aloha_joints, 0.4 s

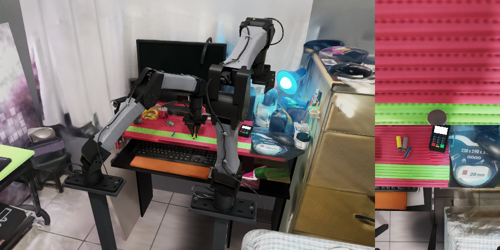R joints -13 77 98 -84 -6 -12, 276 -272 316, 46 1 -89, 1 -100 -1, 92. L joints -35 144 126 -72 0 -35, 397 -48 21, 0 1 -100, 0 -100 -1, 12. Camera -626 -267 669, 84 21 -50, 24 -97 0
[-0.612, 2.516, 2.201, -1.253, 0.007, -0.619, 0.13, -0.230, 1.338, 1.708, -1.469, -0.102, -0.205, 1.00]

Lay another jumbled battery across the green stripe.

[-0.612, 2.516, 2.201, -1.249, 0.007, -0.616, 0.27, -0.230, 1.338, 1.708, -1.469, -0.102, -0.205, 1.00]
